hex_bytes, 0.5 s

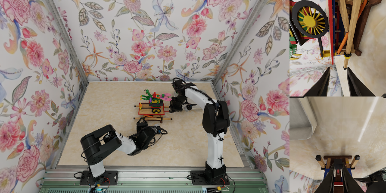R 193 802 539, -27 96 0, -1 0 -100, 15. L -13 789 445, -3 28 96, 3 96 -28, 39. Camera 876, 0 77 64, 100 -1 0

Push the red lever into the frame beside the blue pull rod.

7FE7FC804800800800B8C80080080080080080091A
